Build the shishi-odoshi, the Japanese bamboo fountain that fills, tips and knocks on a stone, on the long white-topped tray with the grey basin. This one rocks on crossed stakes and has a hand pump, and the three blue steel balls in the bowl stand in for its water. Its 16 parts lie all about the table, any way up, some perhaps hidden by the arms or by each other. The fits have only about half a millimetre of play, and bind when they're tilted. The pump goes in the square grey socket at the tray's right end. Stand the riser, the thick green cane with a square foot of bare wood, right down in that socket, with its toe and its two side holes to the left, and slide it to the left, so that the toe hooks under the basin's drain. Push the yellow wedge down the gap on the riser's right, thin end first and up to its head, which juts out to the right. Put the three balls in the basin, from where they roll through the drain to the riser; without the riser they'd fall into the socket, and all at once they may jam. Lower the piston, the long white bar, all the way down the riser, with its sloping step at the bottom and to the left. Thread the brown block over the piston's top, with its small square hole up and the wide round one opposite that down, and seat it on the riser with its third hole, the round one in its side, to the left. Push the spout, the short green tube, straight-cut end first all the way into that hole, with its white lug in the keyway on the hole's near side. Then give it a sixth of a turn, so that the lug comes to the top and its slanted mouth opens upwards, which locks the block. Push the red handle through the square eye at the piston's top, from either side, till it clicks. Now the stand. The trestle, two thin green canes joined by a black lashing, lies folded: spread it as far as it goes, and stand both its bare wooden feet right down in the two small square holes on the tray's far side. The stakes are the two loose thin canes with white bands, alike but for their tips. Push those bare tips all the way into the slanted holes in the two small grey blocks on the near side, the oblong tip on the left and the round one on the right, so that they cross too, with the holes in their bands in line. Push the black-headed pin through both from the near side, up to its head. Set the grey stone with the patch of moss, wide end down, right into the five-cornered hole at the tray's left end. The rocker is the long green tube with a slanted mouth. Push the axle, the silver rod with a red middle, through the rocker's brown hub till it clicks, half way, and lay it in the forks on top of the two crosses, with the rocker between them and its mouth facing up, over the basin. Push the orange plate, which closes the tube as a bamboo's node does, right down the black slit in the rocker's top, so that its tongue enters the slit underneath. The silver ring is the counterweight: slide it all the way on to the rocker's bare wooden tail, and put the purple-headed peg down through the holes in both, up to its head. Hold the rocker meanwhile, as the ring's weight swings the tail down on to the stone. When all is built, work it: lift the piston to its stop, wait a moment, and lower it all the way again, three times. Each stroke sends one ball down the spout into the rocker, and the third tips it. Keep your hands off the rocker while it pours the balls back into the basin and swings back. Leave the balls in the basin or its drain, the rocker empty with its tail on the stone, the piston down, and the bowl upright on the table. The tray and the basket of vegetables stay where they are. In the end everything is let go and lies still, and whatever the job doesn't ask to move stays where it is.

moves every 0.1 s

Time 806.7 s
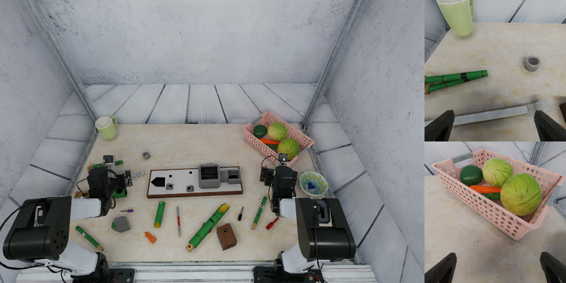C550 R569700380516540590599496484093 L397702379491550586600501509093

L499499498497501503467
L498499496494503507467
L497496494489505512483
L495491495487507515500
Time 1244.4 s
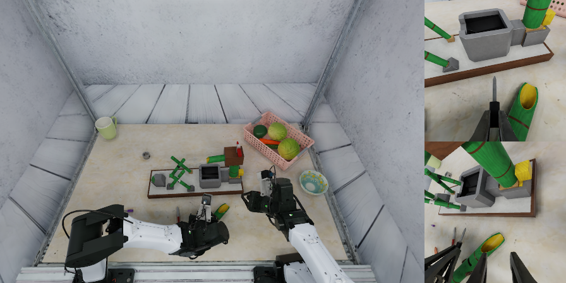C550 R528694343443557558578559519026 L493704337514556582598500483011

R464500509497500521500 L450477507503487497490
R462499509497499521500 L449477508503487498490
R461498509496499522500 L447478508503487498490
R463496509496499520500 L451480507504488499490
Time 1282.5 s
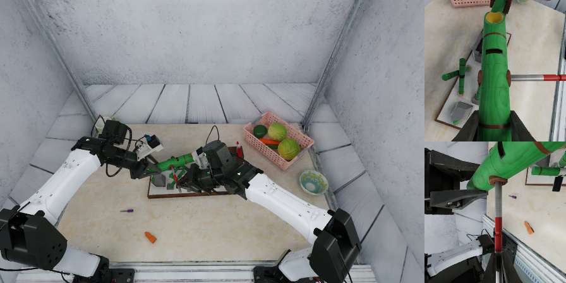C550 R471660336414549512550586508007 L454664358568572515537484409034

hold
hold
hold
hold
R501500499500500500509
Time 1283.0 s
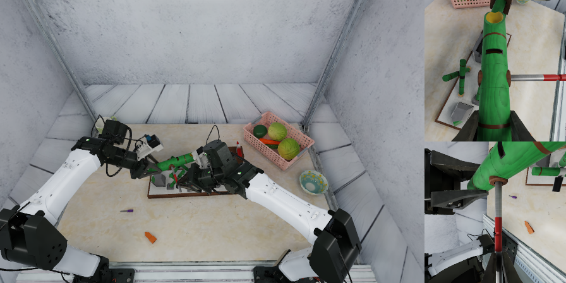C550 R471659337414549512550586508007 L454664358568571516537484408034

hold
R500502502
R499502505501500500500
R497504510
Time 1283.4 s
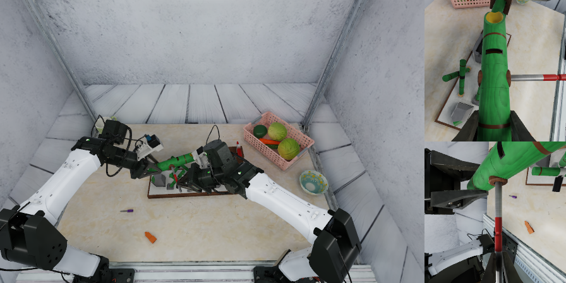C550 R471659337414549512550586508008 L454664358569571516537484408034

R495505516502501501500
R493505520
R493506521
R493505520
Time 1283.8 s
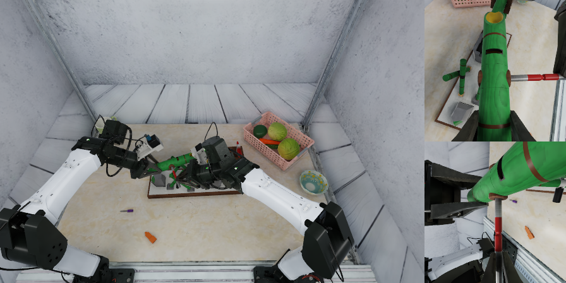C550 R470660341413548512549587508008 L454664358568571516537484409034

R493505519
R492505520 L501499497
R492505521 L503498495
R492505522503502500500 L504498494
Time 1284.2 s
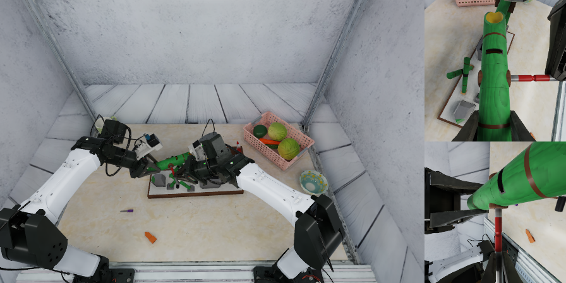C550 R468661345413548510549587508008 L453665359567572517539485409034

R493505522503502500500 L504498494
R493504521503502500500 L503498497
R493504521 L501498499
R493504520
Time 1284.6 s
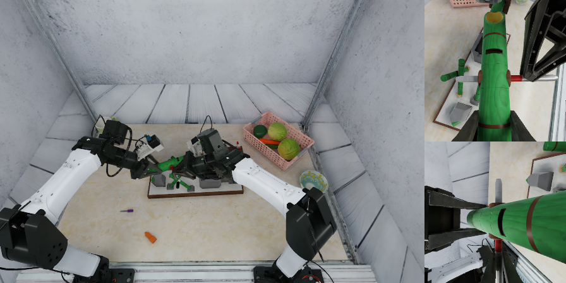C550 R465662351413548511549587508008 L454665358569571515537483409034

R493504519
R494503517
R495503515
R496503513503501500500
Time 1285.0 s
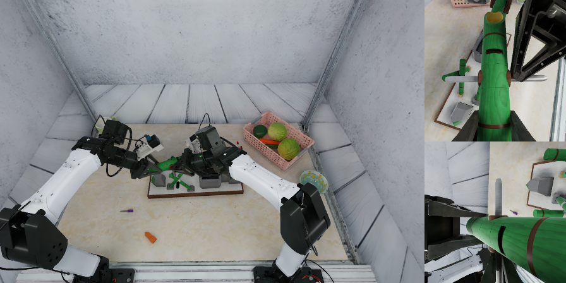C550 R464663354413548511549587508008 L454665358568571515537484409034

R496504515503501501500
R496504514503501501500
R497503512503502501500 L501499498
R498502509503502500500 L501498498
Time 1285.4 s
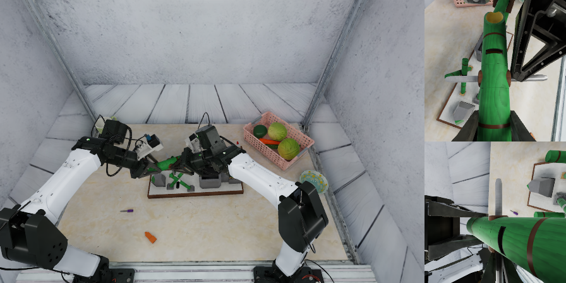C550 R464663354413548509548587508008 L453665359568572516538485409034

R499501506503503500500 L502498498
R499500503502503499500 L502498498
R500500500502503499500 L501498498
R500499498501503499500 L502498498
R500499498501503499500 L502498498
R501499499501503499500 L501498498
R501499500501503499500 L501498499
R500499500501503499500 L501498499
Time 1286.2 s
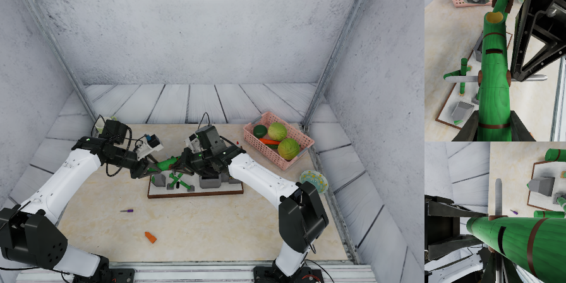C550 R464663354413548509549587508008 L453665358568572516538484409034

R500499500502503499500
R500499500502503499500
R501500501501503499500
R500501502
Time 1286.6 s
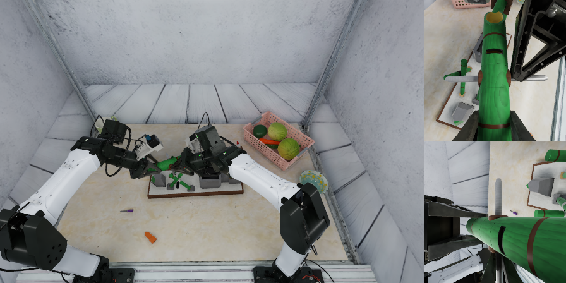C550 R464662354413549511549587508008 L454664358568571516537485408034

R500502502
R500503502
R500503502
R500503502
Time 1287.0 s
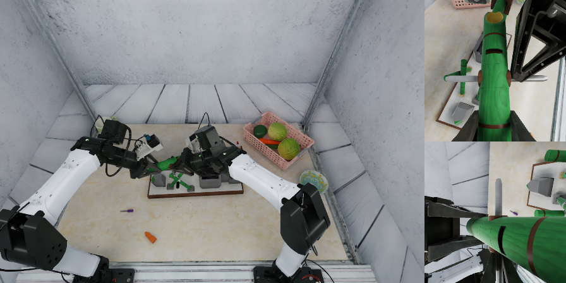C550 R464662354413549511550587508008 L454664358568571516537485408034

R500502501
R500502501501500500514
R500502502501500500514
R500503501500500500509
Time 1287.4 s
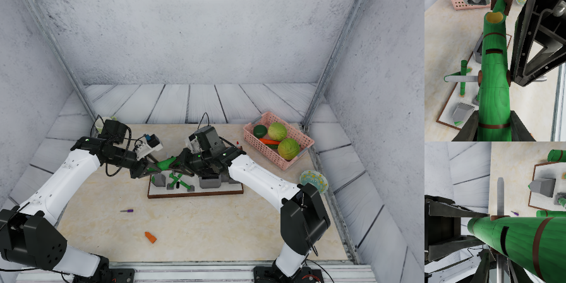C550 R463662353413548512549587509021 L454664358569571516537485408034

R502503502 L500502500
R502503502 L500502500
R502503502 L500502500
R501503502 L500502500
R501503501 L500502500
R501503501 L500502500
R501503501
R501502501 L500502500
R501502501
R501502501
R501502501
R501502501
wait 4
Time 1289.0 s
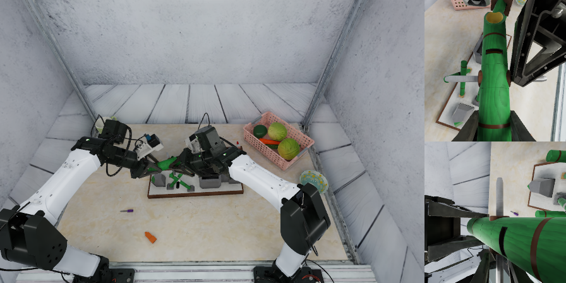C550 R464662354413548512549587508021 L454664358569571516537485408034

R508496498 L495503504501502504490
R516491497 L491505508503505508490
R529486494502500498500 L485506513505509513490
R538481488505499498500 L480506518508512516490
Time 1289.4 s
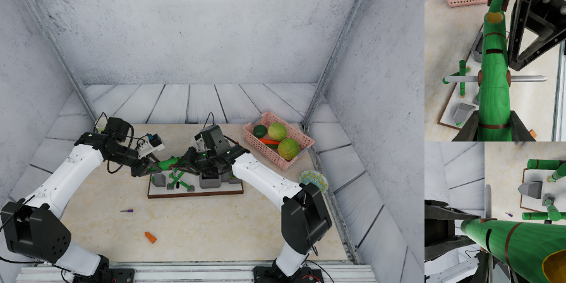C550 R468664356415550513551586505021 L454665359568573512533485407034

R530476483506497500500 L479507516508509515490
R530477478509495499500 L477510516507507516490
R530483475511493498500 L476511516507506516490
R534490474511493497500 L475509520508505516490
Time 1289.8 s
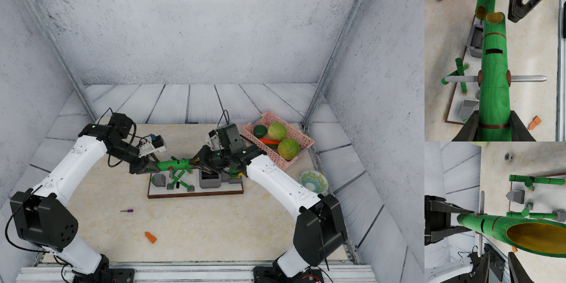C550 R482662357418553523556582511021 L453666360562579504520489403034

R537493474512494495500 L477508521508503514490
R536493475514494495500 L478508519507501512490
R536494475515494494500 L479507518507499511490
R522493477511493496500 L480506518506498509490
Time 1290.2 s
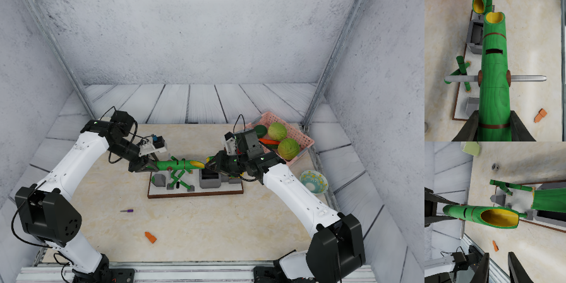C550 R497663356424556532563575519021 L452666361558581503515493401034

R522494478511493495500 L481505518506497508490
R525495479511494494500 L482505519506496508490
R534499478512495493500 L482505519506496508490
R537497477512496492500 L482506522506497509490
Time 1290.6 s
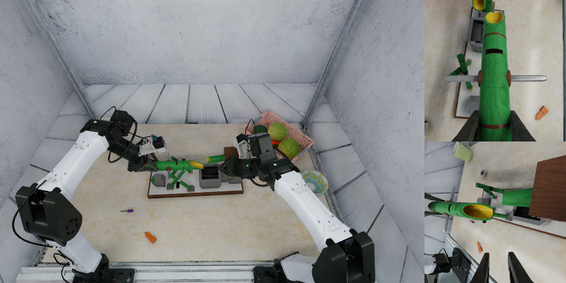C550 R509665355430559540570566526021 L450667362556583504515494401034

R535497477512495491500 L484507523505499509490
R534499478512495490500 L488507520503502509490
R534501478511496489500 L492508518502504509490
R534502478510496489500 L492508517502506510490
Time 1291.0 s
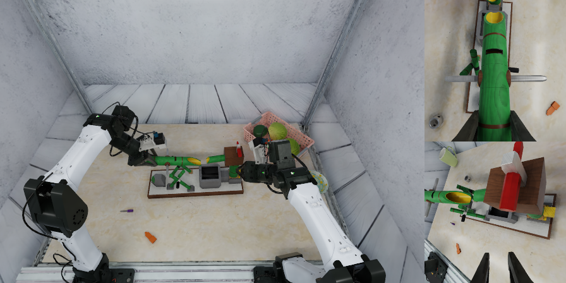C550 R525667354440562551580553529021 L449668368552585505513498401034

R532502479509497489500 L493508516501507510490
R532502480508497488500 L493508512501506509490
R531503481507497487500 L493507508500504508490
R530503481506497487500 L493507504500503508490
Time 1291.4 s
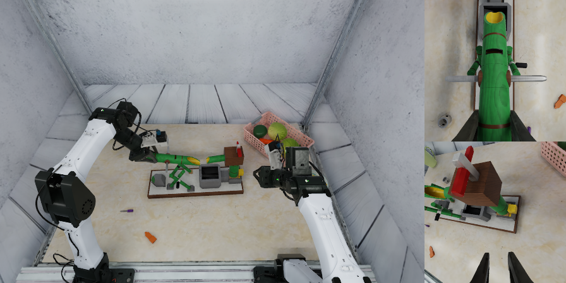C550 R540669352454566560589538527021 L448669372548588502507499400034

R530504482505497487500 L494504503500502506490
R529504482505497488500 L495504503500501505490
R529504483504497488500 L496504501500501504490
R528504483503497487500 L498505501500500504490
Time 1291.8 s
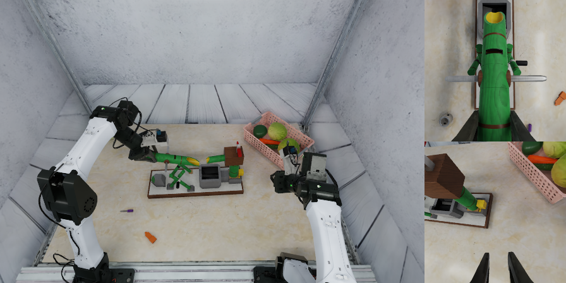C550 R556671350470570565595522521021 L447669373546589501506499400034

R526503485503497487500 L500506502501500504490
R522503486502496488500 L501506502501500504490
R510501488502495492500 L501506502501500504490
R505500490501494494500 L505507503501499504490
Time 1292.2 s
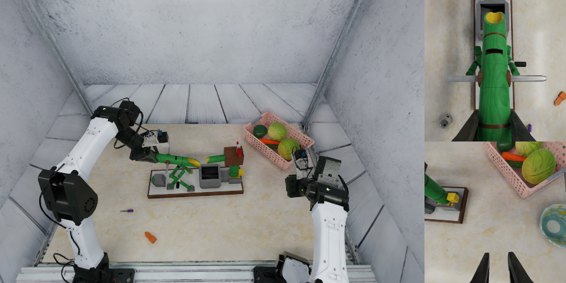C550 R568673348483573567598507517021 L449669372546589501504499400034

R502499491501494496500 L507509504501499504490
R503498491501495497500 L509510505500498503490
R500499492501495498500 L508510505500498503490
R494499494501494499500 L504511505500497503490
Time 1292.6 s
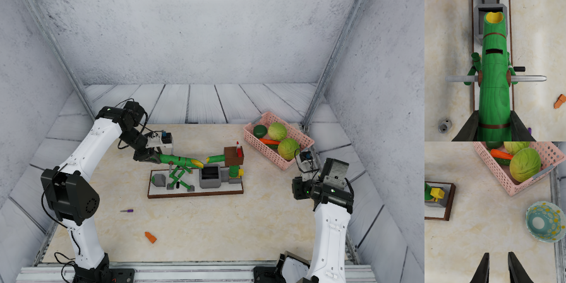C550 R574674347489574567599500515021 L452670372546589500503499400034

R488499495501493501500 L504510505500497503490
R484498496501493503500 L505510505500498504490
R483496497501494504500 L506511504500498504490
R483496497501494504500 L507511504500498504490
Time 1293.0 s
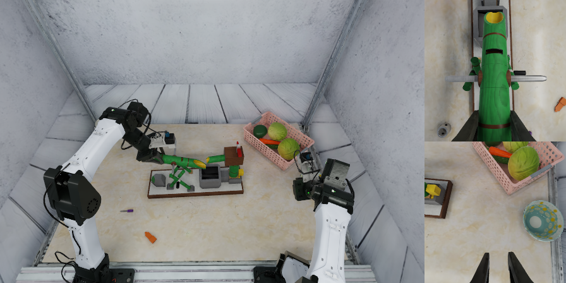C550 R575675347491574566599498516021 L455671372546589500503498400034

R483496497501494505500 L506510505500497503490
R484496497501495505500 L503510505500497503490
R486495498502495504500 L501510505500497503490
R489495499502496503500 L499510505500497504490
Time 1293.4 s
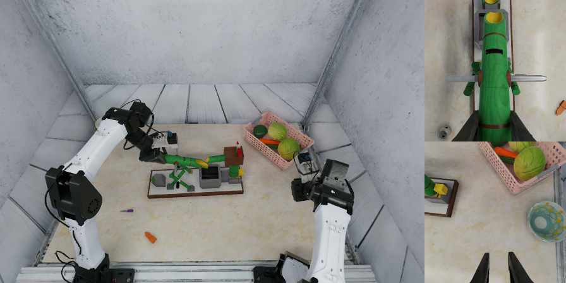C550 R573674346488574566598500518021 L456671372546589501504499400034

R494497500501498502500 L498510504500498504490
R497499500 L498510504500498504490
L497509504500498503490
L498508503500498503490
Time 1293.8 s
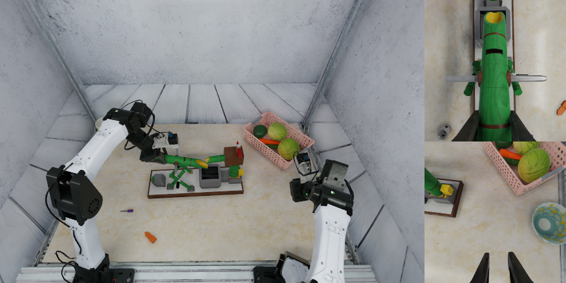C550 R571674346485573566598502521021 L456672373545590501505499400034

L498506502
R501499501 L499502501
hold
R501499501
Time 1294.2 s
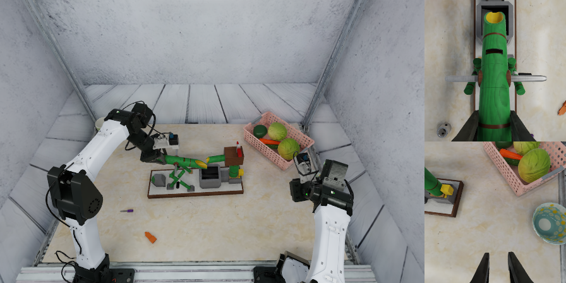C550 R571674346484573566598502521021 L456674373543590502506499400034

R502499501
R502499501
R502499501
R502499501 L501501500
R502499501 L501504500
R502498501 L501509500
R501498501 L501512501
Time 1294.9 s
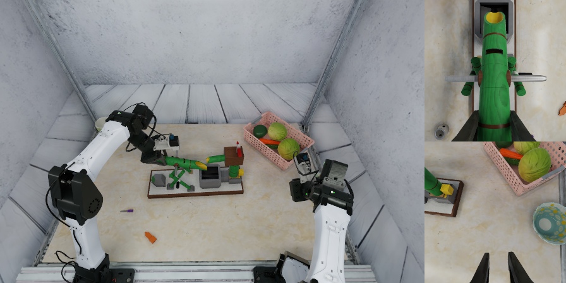C550 R571674346484573566598502521021 L456675373543590501506498400034

R501498501 L501516501
L501515503
L501510503503501498490
L502505504504501498490
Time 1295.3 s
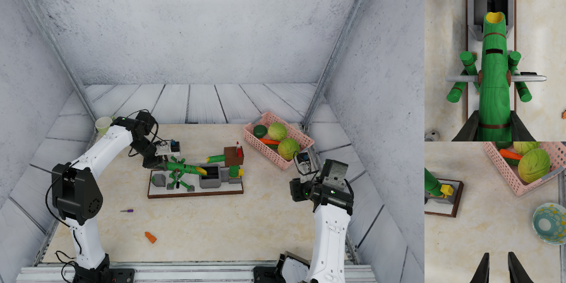C550 R571674346484573566598502521021 L456684372542591498506495400034

L502503505504501498490
L501503503504501498490
L501501502503501498490
L501500502503501498490
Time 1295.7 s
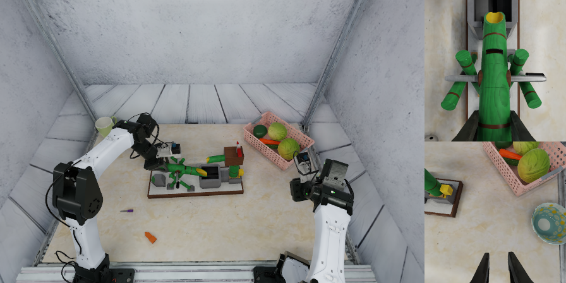C550 R571674346485573566598502521021 L456687373542591499506496400034

L501499502503501498490
L500500501503501498490
L500501500
L500503499
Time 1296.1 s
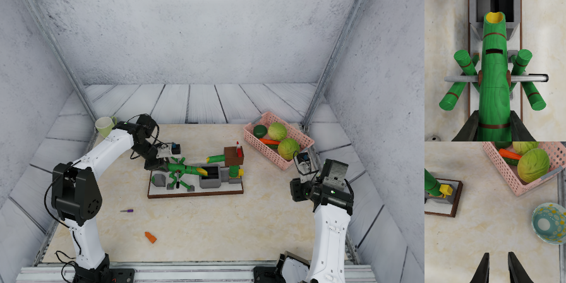C550 R571674346485573566598502520021 L456687374543590501506499400034

L500503499
L500503498
L500502498
L500502498
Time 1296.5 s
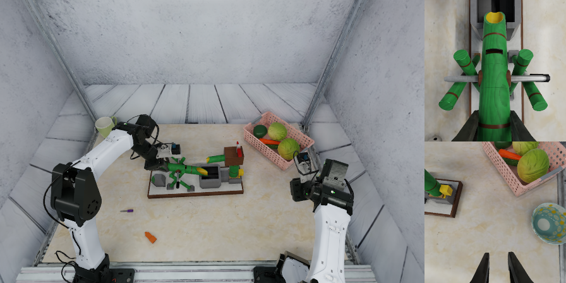C550 R571674346485573566598502520021 L456688374543590502505500400034

L500502498
L500502498
L500502498
L500502498
L500502498
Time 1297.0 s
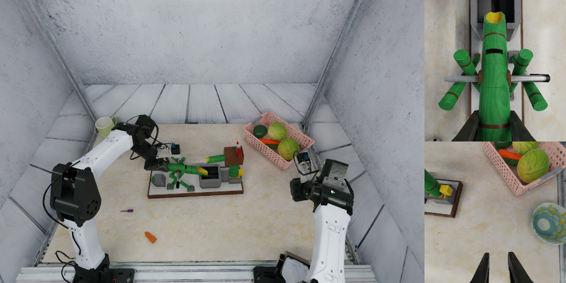C550 R571674346485573566598502520021 L456688374544590502505500400034

L500502498
L500502498
L500501498
L500501498
hold
L500501499499500501514
L500501500500500501514
L500501500500500501513
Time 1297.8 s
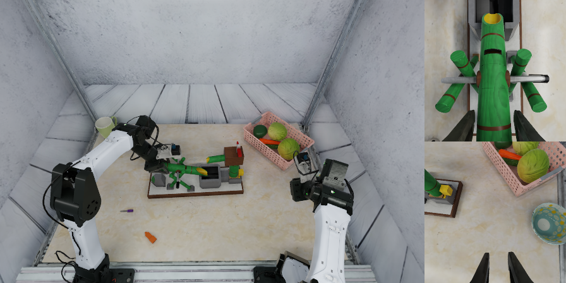C550 R571674346485573566598502520021 L456688373544590501505499400046

L500499502
L499498503
L499498503
L499498503
L499498503
L499497503
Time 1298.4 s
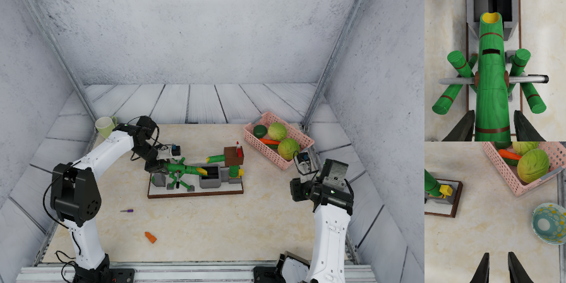C550 R571674346485573566598502520021 L456689373543590501505499400047

L499497503
L500497503
L500498502
hold
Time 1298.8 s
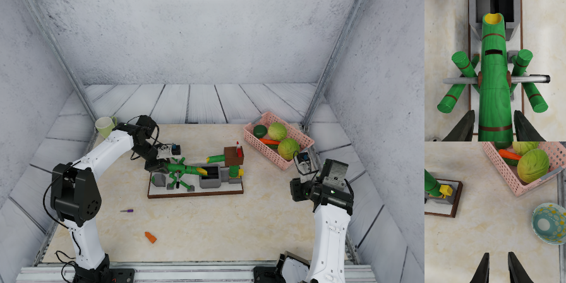C550 R571674346485573566598502520021 L456688374543590502505500400047

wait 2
L495491500
L490483500
L486475500500500499500
L482472499
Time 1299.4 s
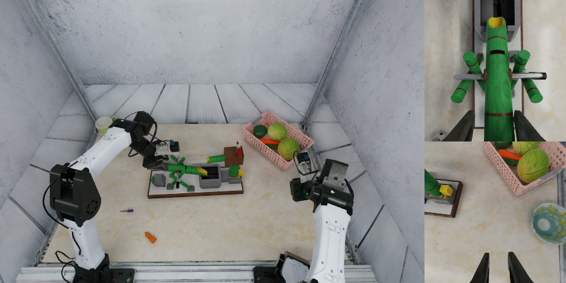C550 R571674346485573566598502520021 L454683375543590504506501400047

L482473492499501499500
L486475486499503500500
L490478472499508501500
L491477463501511503500
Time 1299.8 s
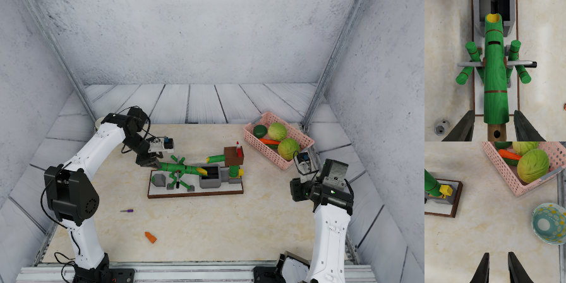C550 R571674346485573566598502520021 L450678372542591501503499400047

L489483455503514504500
L487492449503516505500
L488501456502514505500
L490512461502514505500
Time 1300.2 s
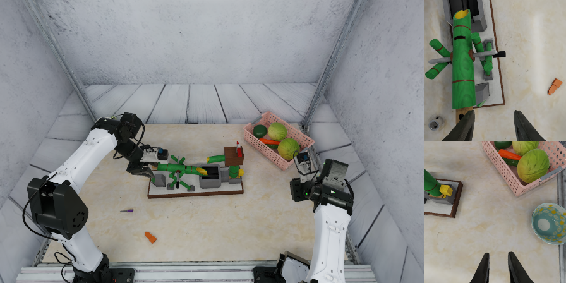C550 R571674346485573566598502520021 L447676360538592497491501400047

L491520464503514504500
L490525462503515504500
L494514475505512503500
L495514478506512502500
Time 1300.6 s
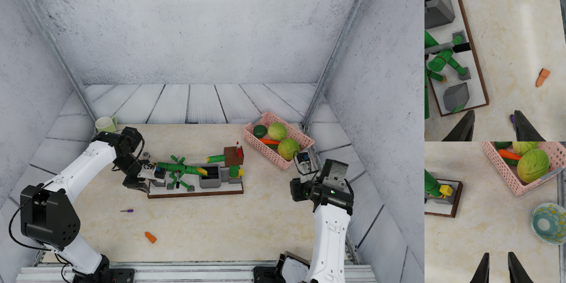C550 R571674346485573566598502520021 L444684349533594491480498402047

L494517477506513502500
L491525468505515503500
L494517477505512502500
L494517477505512502500
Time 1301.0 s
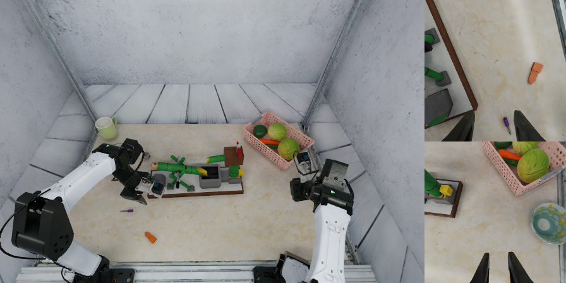C550 R571674346485573566598502520021 L442691341529595489469498405047

L494519476505513502500
L491526467504515503500
L493518476504512502500
L493517478504513502500
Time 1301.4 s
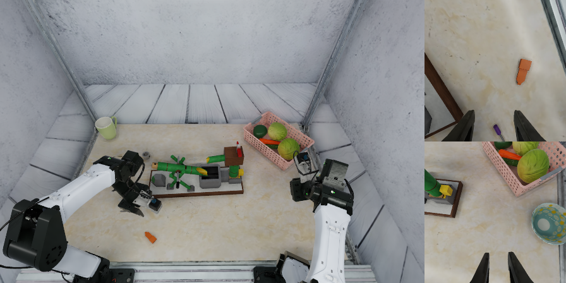C550 R571674346485573566598502520021 L439698332524596487459498409047

L494517480504513501500
L493520475503514502500
L494518477503512502500
L496511485503509501500
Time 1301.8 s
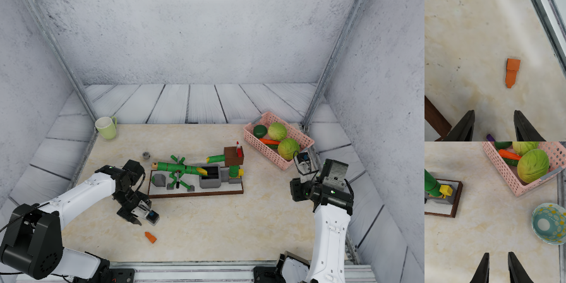C550 R571674346485573566598502520021 L438704325521597485449497414047

L496509488503508500500
L496508488502507500500
L496509486502507500500
L497507486502507500500
